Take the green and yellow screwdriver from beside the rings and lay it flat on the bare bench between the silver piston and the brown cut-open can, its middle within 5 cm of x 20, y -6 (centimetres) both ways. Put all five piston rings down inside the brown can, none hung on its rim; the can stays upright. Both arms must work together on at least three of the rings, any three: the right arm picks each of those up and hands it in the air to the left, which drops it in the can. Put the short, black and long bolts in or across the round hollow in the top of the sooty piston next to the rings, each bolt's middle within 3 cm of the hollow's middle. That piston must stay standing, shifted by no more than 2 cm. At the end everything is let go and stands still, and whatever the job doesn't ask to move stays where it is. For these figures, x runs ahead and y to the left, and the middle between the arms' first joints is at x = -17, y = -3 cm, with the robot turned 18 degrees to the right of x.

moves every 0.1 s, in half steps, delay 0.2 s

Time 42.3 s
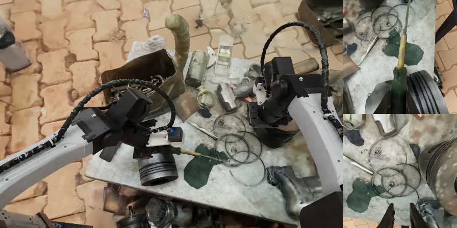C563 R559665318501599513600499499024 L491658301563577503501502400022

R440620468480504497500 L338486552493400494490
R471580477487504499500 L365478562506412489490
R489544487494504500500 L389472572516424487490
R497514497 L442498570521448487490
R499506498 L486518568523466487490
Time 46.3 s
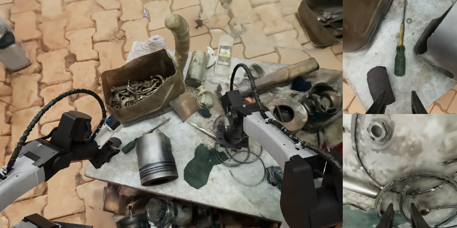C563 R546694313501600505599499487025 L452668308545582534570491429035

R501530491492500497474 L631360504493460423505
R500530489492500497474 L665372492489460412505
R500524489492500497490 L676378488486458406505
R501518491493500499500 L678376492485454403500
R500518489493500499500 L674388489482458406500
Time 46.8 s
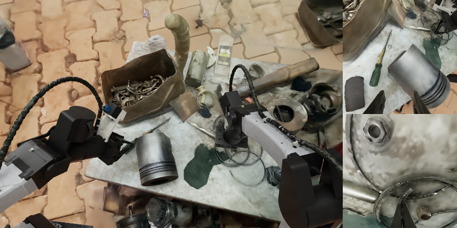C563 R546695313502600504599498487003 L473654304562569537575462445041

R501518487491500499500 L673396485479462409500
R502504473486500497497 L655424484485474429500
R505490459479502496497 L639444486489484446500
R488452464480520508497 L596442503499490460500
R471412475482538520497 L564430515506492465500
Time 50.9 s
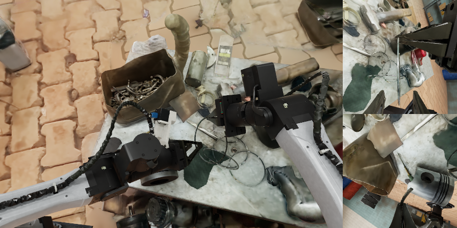C563 R525645317451581531516543411003 L517647300580542542556424467033

L513504506501500497471
L510498504501500497478
L510498504501500497492
L508502503
R500502500500500500524 L508502503
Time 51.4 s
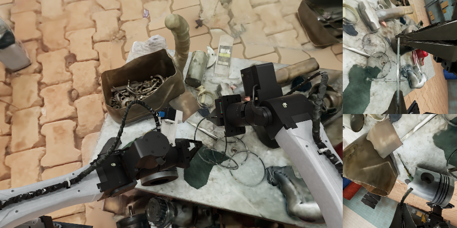C563 R525645317451582531516543411003 L518648300581542542556424467001

R500502500500500500524 L508502503
R501504487495496498517 L505502502
R505508474492492497500 L503494501
R525488466490492497500 L502488499
R543466461493492499500 L502490499
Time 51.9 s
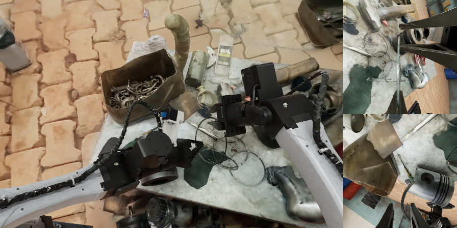C563 R525645316451582529517541411025 L519649300580543541557425467001

R555440476500496500500 L496494500499502498499
R558424490509500501500 L489498500498504501499
R537440490511498500500 L473490507497508503499
R517462484506496500500 L457484511495510509499
R503480481504494499500 L432456525495512509499
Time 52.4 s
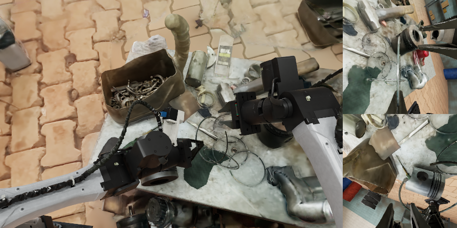C563 R535638316452582531514542410025 L518649301581543540556424466001

R500482483504494500500 L416428533494514507499
R499480487506496500500 L400398546496516501499
R499480487506496500500 L390388553496518500499
R501484487507490497500 L374390561495518498499
R501492487509484494500 L367396566493520499499
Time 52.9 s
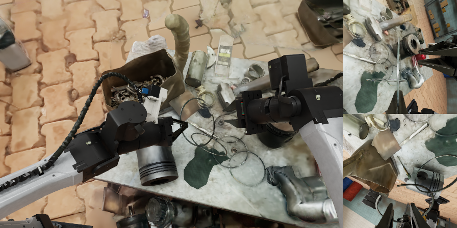C563 R535637315452582530515542410025 L504632314582541540555424465001

R505522485512458480500 L361408573495518498499
R510548483515436466500 L362416576497518497499
R516582485516414453500 L370454580495516498499
R519614493514400443500 L377486581491516499499
R520636496511392435500 L390512570487514499499
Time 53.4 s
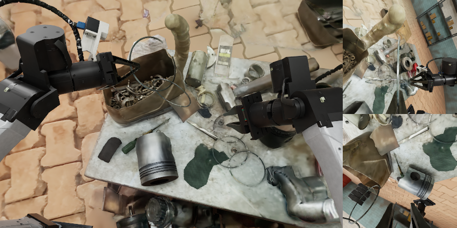C563 R536640311455586523548546425025 L471603341583532546551424460001

R522640496512388433500 L400518563488514498499
R523642493511386431500 L419520545488512498499
R526642494510386429500 L432516536490510496499
R519642499513392435500 L451512524494510496499
R513640501512398439500 L464508517496508495499
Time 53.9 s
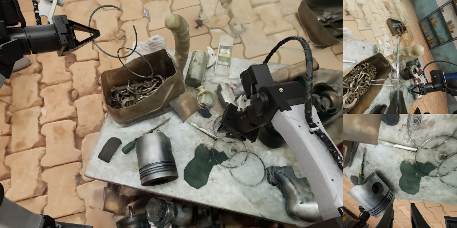C563 R535663309479597507595522480025 L450603359582532547552425461001

R512628487503424454500 L478516509500508496499
R511616478495448465500 L489526504500508496499
R515582483493472477500 L496552500500508496499
R516554491493486483500 L497576497499508496499
R512532497496494489500 L494590491496506495499
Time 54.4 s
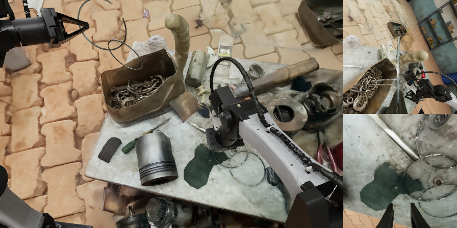C563 R535681305497600503598503520025 L446605363583530548552426457001

R509526496496496491500 L496576484500506496499
R510526494494498491500 L496560478505506496499
R510526492494500491500 L497552475505506496499
R510526492494500491500 L497542475502506495499
R509526490493500492500 L497536475500506494499
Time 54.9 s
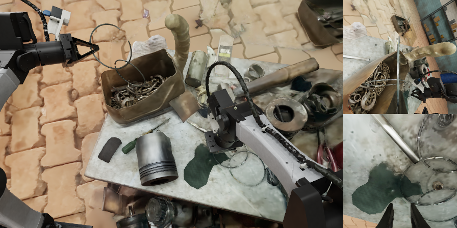C563 R536682306499600504597500523025 L446628363583534545552423463001

R505518491493500494500 L497518475500504494499
R503508497 L497504475500504494499
L495492476500504496499
L496486478500504496499
L497488475498504494499
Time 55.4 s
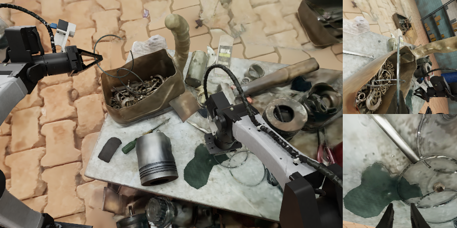C563 R536685305502600502597498523025 L446634363583534545552423462001

L496490478498504494499
L495490476496504495499
L496492480496504495499
L500498485497504497499
L502506488495504498499
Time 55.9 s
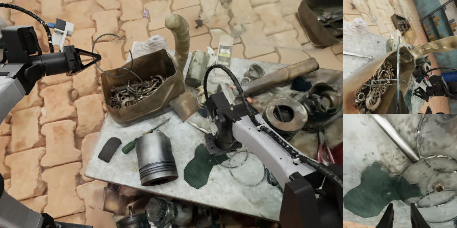C563 R537685305502600501597498523025 L446631361584531545550423460001

L501512493493502499499
L501510497
L500506500
L499504503
hold
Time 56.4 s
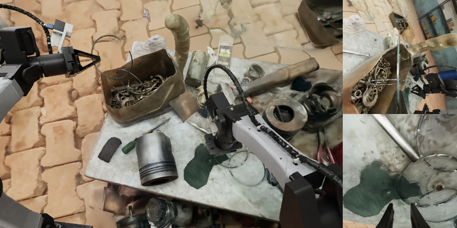C563 R537685305502600501597498523025 L446632360585532543549422462001

hold
hold
hold
hold
hold
hold
